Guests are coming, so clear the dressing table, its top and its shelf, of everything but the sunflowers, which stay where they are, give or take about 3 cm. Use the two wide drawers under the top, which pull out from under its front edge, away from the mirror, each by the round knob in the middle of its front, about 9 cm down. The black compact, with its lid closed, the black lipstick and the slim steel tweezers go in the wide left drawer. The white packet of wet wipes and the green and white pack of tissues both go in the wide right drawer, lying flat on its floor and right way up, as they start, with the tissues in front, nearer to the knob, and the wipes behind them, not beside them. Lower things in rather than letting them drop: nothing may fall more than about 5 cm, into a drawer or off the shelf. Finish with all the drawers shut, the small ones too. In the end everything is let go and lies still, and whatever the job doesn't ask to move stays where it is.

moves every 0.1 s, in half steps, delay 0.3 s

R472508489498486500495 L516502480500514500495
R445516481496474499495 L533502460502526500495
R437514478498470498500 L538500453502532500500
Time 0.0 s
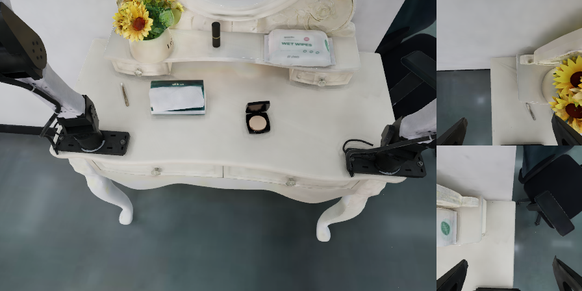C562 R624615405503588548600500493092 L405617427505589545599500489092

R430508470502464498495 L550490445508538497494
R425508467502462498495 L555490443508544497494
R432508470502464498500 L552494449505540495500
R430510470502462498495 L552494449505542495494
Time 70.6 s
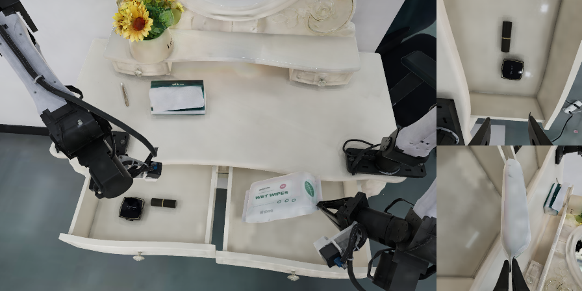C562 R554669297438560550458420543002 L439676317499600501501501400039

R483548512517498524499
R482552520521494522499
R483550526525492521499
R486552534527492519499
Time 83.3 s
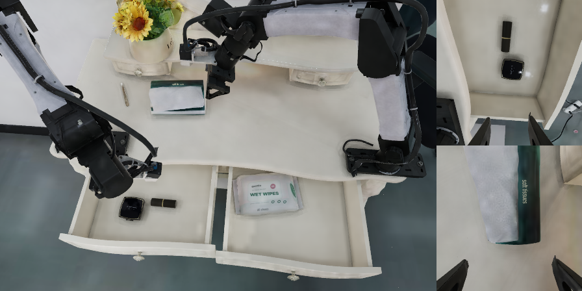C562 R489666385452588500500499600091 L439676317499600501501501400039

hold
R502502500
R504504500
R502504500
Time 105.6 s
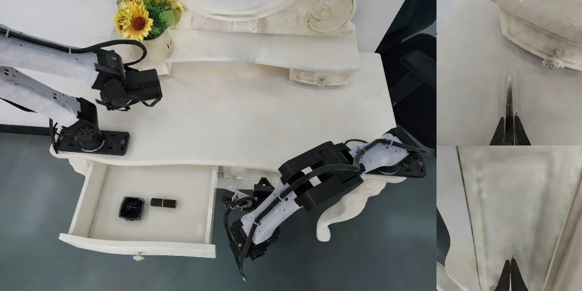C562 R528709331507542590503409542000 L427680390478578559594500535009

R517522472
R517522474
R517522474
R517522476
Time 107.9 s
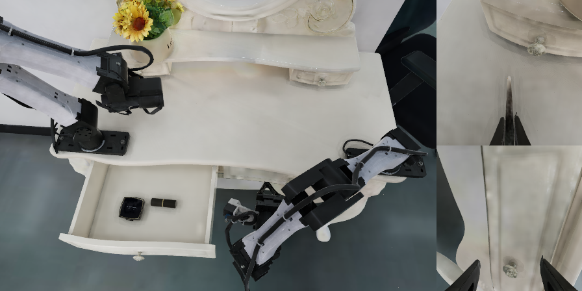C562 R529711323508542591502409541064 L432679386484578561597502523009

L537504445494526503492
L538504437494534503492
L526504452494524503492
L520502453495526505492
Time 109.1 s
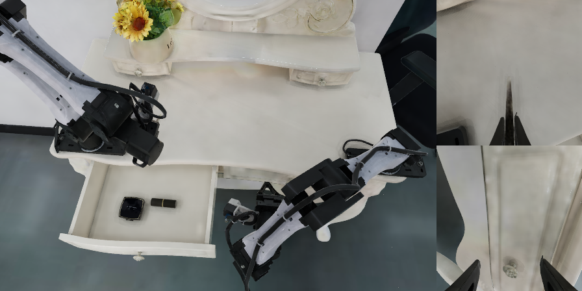C562 R529711323508541591502409541064 L453678358522582554592501461009

L515504430499554504492
L513506430500554504492
L511506430502554504492
L507508431504556503492
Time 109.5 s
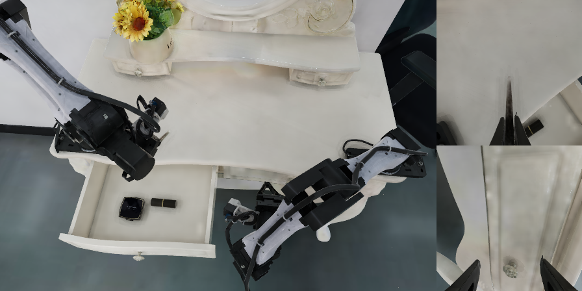C562 R529711323508541591502409541064 L458678346535583543578499437009

L505510431504556503492
L501514431506556503492
L498520436511556505492
L494524438513556504492
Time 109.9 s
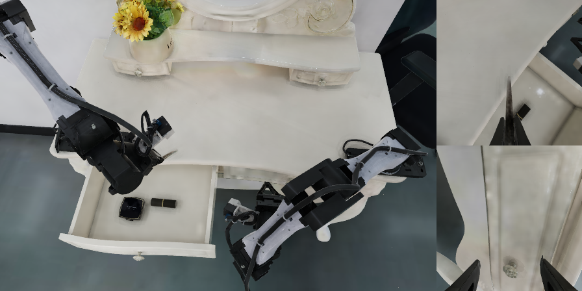C562 R529711323508541591502409541064 L462677334548583529557496418009

L491528441515558504492
L489540441517558504492
L485552445519558504492
L481578460521550505492
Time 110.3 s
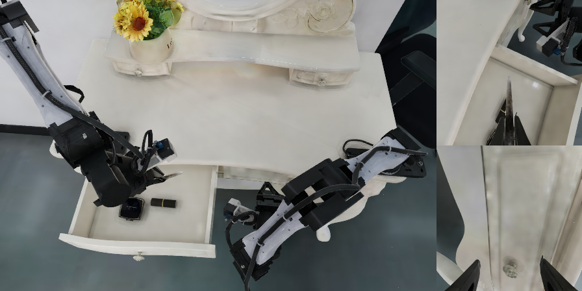C562 R529711323508541591502409541064 L465676319558581513531492405009

L478594472521544507492
L476600485521536509492
L476604499519524510492
L477608509515516508492
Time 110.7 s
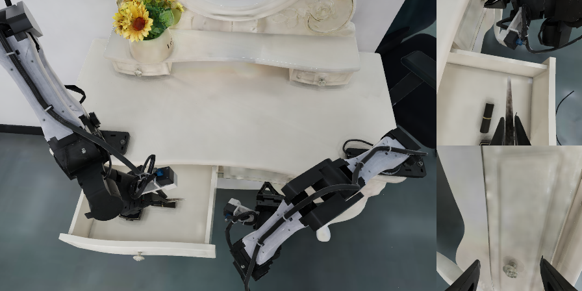C562 R529711323508541591502409541064 L466681306563577497505492400009

L476614517515510510492
L473586524515506510492
L473584526513506510492
L478588519507504507492
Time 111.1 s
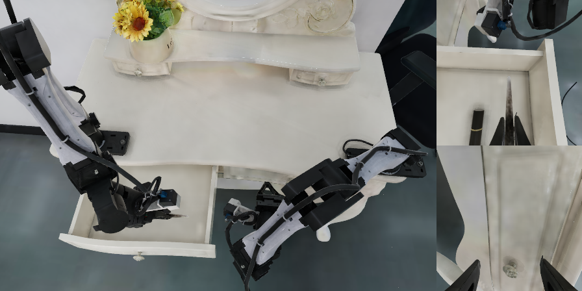C562 R529711323508541591502409541064 L467695301563577493495495400009

L477592525511504509492
L472598534513504510492
L475596527509504509492
L474580532511502509492
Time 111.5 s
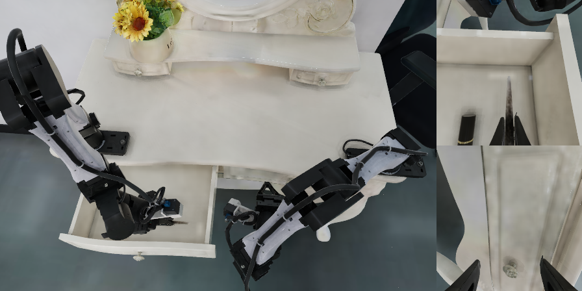C562 R529711323508541591502409541064 L467706301563578493493496400009

L474568532513502510492
L480554521507502507492
L482540516505502505492
L484526514505502505492
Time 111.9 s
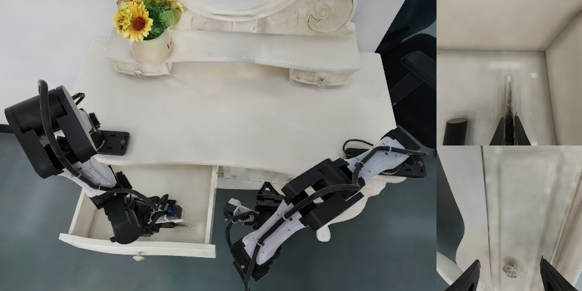C562 R529711323508541591502409541064 L466719302561579494493498400009

L487514510
L487512508
L487512508
L487512508
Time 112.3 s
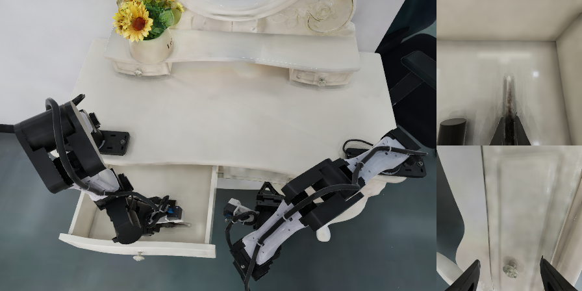C562 R529711323508541591502409541064 L465723303561579495493500400009

L489512509502502504517
L491508507502502502517
L491508509502502504512
L493504509
L495502509
L497502508
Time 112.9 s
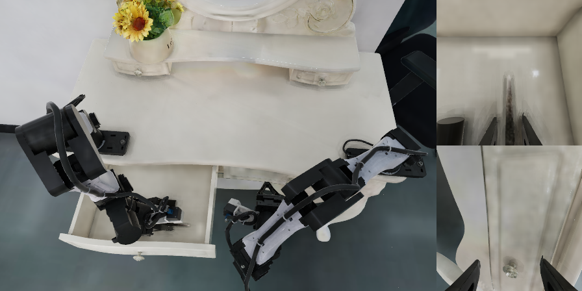C562 R529711323508541591502409541064 L464724303560580495492500400025

L497478506
L497452504
L501422494
L513400476492502497500
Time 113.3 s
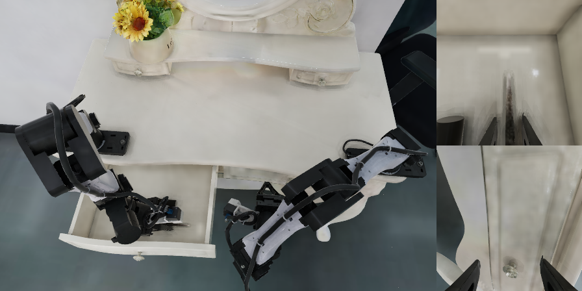C562 R529711323508541591502409541064 L463724304560580495492500400025

L515380474491510507500
L513366474494516517500
L519354457491522521500
L525350442487528522500
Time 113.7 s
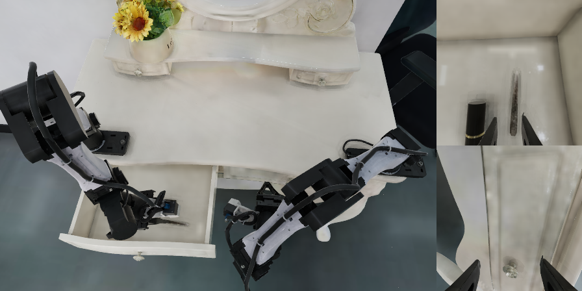C562 R529711323508541591502409541064 L461715307555584500491506401025

L524380433489532526500
L519410427493534527500
L514444422500536528493
L514466420506536530493
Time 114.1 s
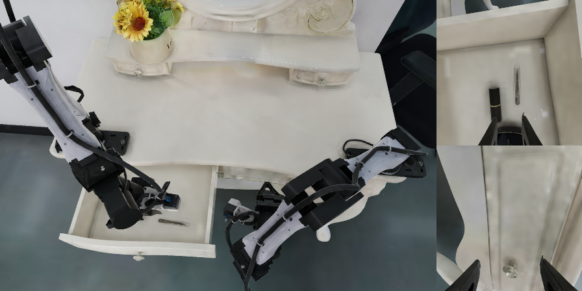C562 R529711323508541591502409541064 L460695307540592500481508402025

L513484426508534529492
L514488432505530524495
L513488440502524518500
L513486456497516510500
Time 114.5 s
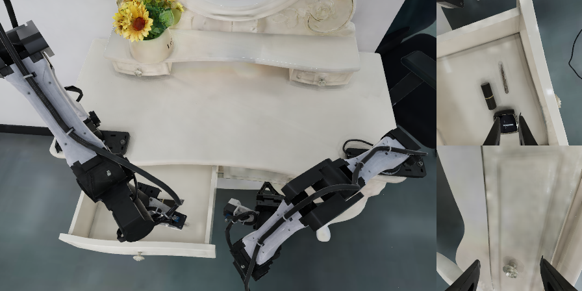C562 R529711323508541591502409541064 L461688297522598500464508407017

L513486460497514508500
L512486464499512508500
L513486462499512506500
L514488464499512506500
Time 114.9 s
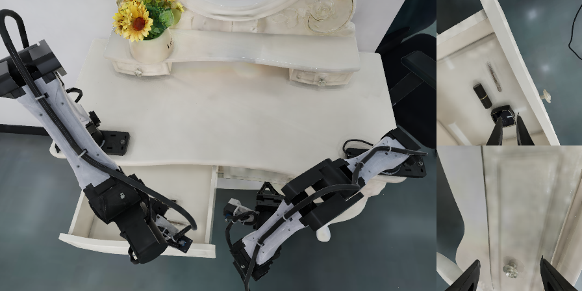C562 R529711323508541591502409541064 L461689291511599503453508412014

L514486466499510506500
L512488464499510506500
L510488467499510504500
L511488472496508502500
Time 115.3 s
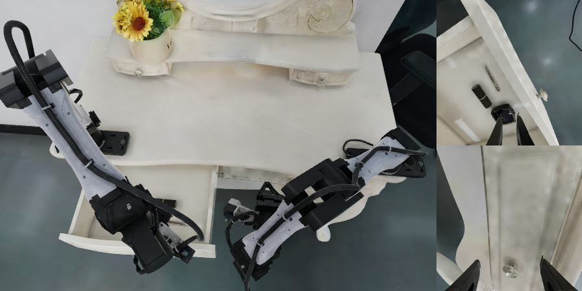C562 R529711323508541591502409541064 L462689288506600506448508415014

L509486479494506499500
L508486481494504499500
L508486483
L508484483
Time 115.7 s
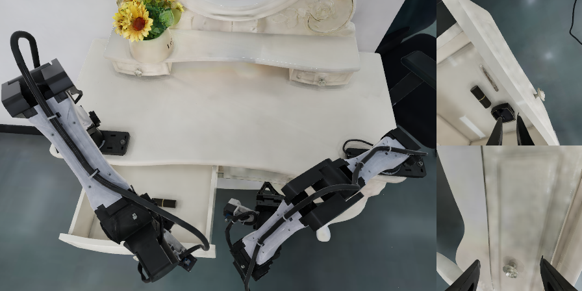C562 R529711323508541591502409541064 L462690285503600508445508417014

L508488487
L505494491
L501496496
hold
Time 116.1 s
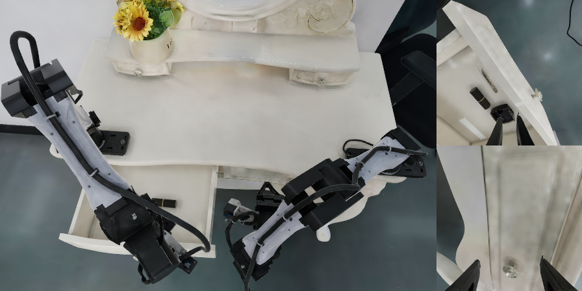C562 R529711323508541591502409541064 L463689284503600506444507417014

hold
hold
hold
L500500472507508509494
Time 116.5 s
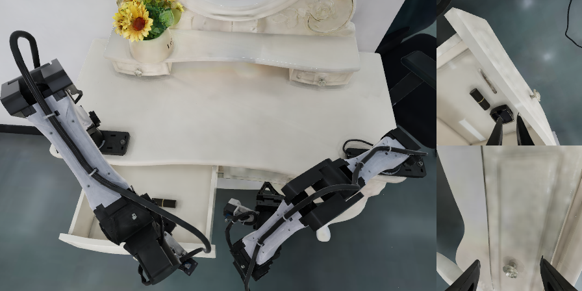C562 R529711323508541591502409541064 L463688283503600505444506418014

L499500442512518519494
L500504439508518517500
L499512442508522519500
L497514446515526522500
L503542457519532522494
L499566478523536519494
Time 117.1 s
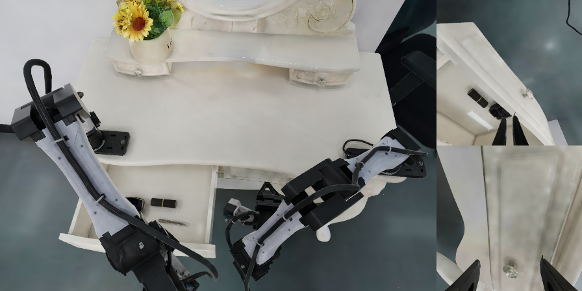C562 R529711323508541591502409541064 L463688276495599513437507422006

L501580506526536517500
L504582518526536513500
L506558519519528508500
L509558525521530505500
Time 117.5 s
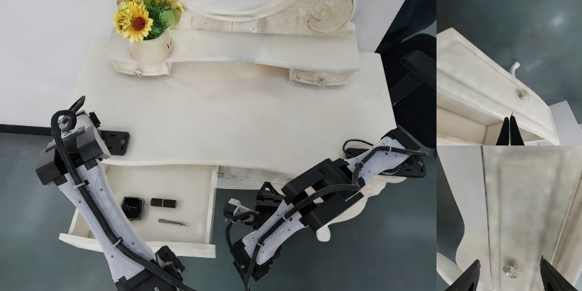C562 R529711323508541591502409541064 L462695270485595527425507434000

L511562527523532505500
L511554523521526503500
L510542545519520504500
L514526561512516500500
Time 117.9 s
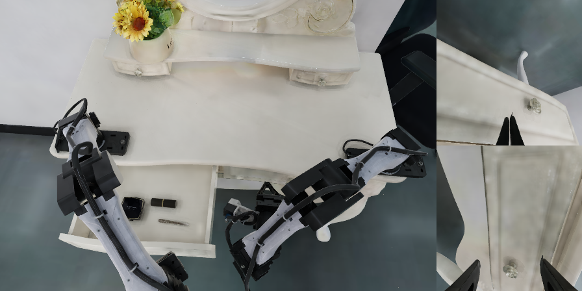C562 R529711323508541591502409541064 L462706272483590539416507446000

L516514583515520504500
L517498601521522507500
L524478578515518504500
L528474593523522507500
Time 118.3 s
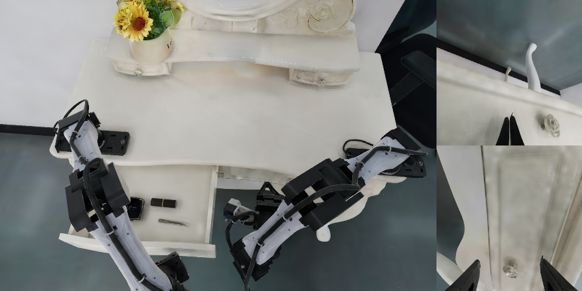C562 R529711323508541591502409541064 L461716278484586549410508456000

L529476605529530508500
L527476589527526505500
L531474599531530506500
L531476605533532510500
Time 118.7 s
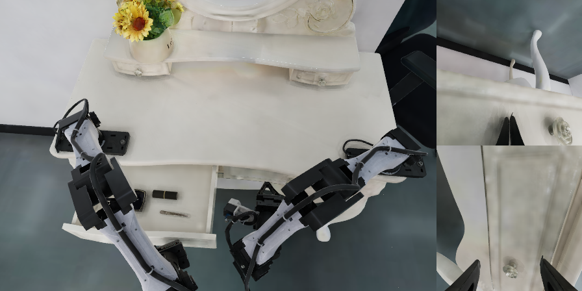C562 R529711323508541591502409541064 L461718288482582555407503465000

L528478591529528506500
L529476601531530508500
L530478609533534510500
L526478594529528508500
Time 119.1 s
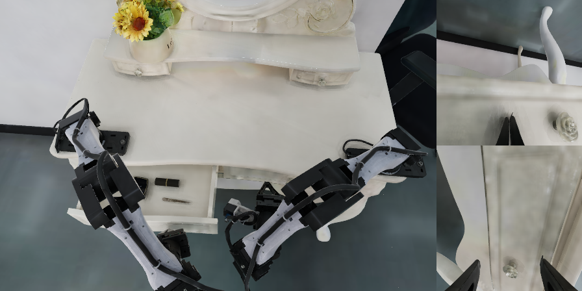C562 R529711323508541591502409541064 L462717298484574565403500477000

L528478597532530510500
L529478599532534512500
L523480586527528509500
L524480596530530510500
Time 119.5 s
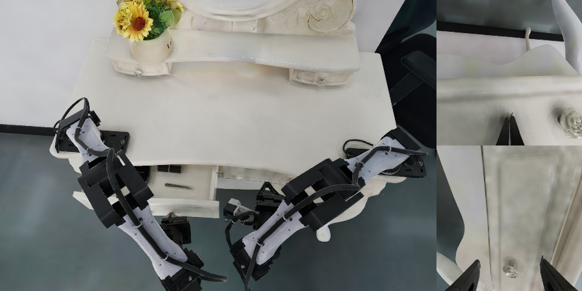C562 R529711323508541591502409541064 L463717310488564576401495488000

L527480601530530510500
L523480590527528509500
L524478592521520507500
L524480592517516504500
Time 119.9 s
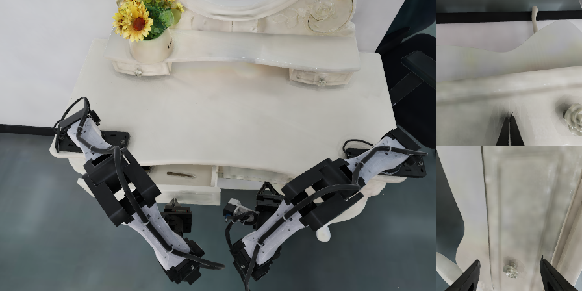C562 R529711323508541591502409541064 L464717320494555583401489500000

L521478584512512500500
L519474574510510499500
L517474558508508499500
L516474548506508497500
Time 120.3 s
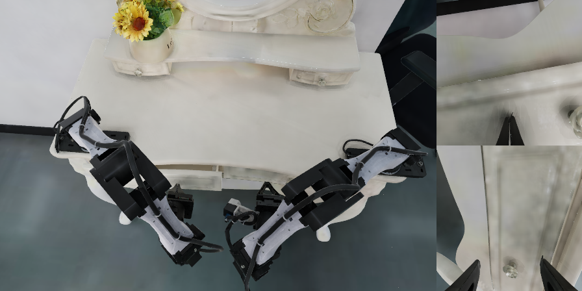C562 R529711323508541591502409541064 L466717332498548588402484506000

L516474546506508497500
L516474548506508497500
L515474540508506497500
L514474532508506497500
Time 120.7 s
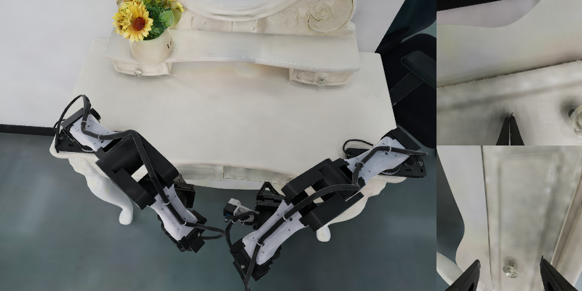C562 R529711323508541591502409541064 L467717339498547588402483507000

L513476525505506495500
L511476521505506495500
L502472500505506495500
L493468477505506495500
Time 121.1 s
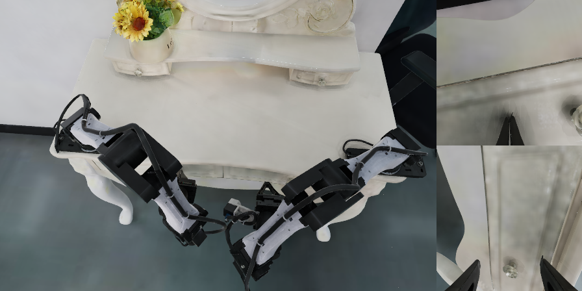C562 R529711323508541591502409541064 L467717342498547588402482508000

L485468460505504495500
L485478447501502492500
L487490447497498488500
L488498465495494491500
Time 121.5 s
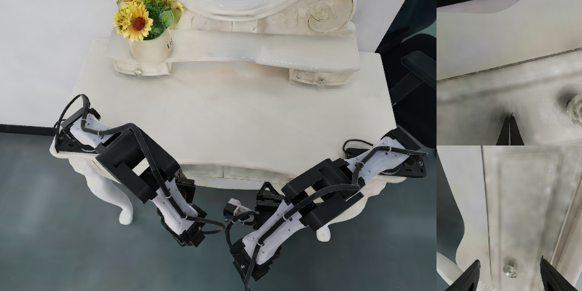C562 R529711323508541591502409541064 L466714341499544590403479509000

L485500474495492495500
L485500476498492496500
L485500474498494496500
L483504476498494496500
